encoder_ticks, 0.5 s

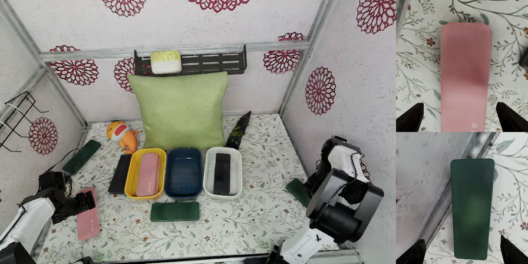R joints -38 103 78 -65 12 111, 235 -534 93, -13 -17 -98, -53 85 -8, 85. L joints 23 74 43 -41 -2 0, 236 407 65, 25 13 -96, 37 -93 -2, 86. Camera -60 -60 832, 65 -2 -76, -6 -100 -3
1618,3219,2931,1305,2181,3309,85,2310,2889,2536,1582,2028,2052,86

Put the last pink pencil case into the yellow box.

1614,3248,2904,1310,2165,3320,86,2311,2884,2538,1578,2046,2067,86
